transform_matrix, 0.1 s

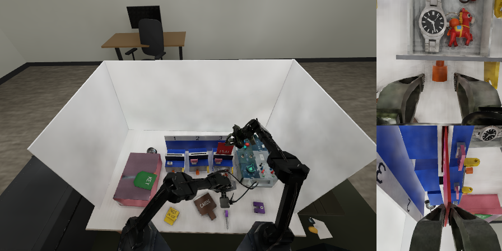R 471 -155 232, 1 57 -82, -100 5 2, 3. L 282 -128 37, 26 -9 -96, -2 -100 9, 44. Camera -123 36 1010, 69 4 -72, 3 -100 -3
right matrix: -0.052 -0.999 0.010 0.471 -0.817 0.048 0.575 -0.155 -0.575 0.021 -0.818 0.232; gripper: 0.003
left matrix: 0.966 -0.017 0.257 0.282 0.007 -0.996 -0.091 -0.128 0.257 0.090 -0.962 0.037; gripper: 0.044

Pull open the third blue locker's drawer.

right matrix: -0.026 -0.999 0.032 0.471 -0.817 0.040 0.576 -0.151 -0.576 -0.011 -0.817 0.254; gripper: 0.000
left matrix: 0.965 -0.029 0.259 0.278 -0.004 -0.995 -0.097 -0.130 0.261 0.092 -0.961 0.054
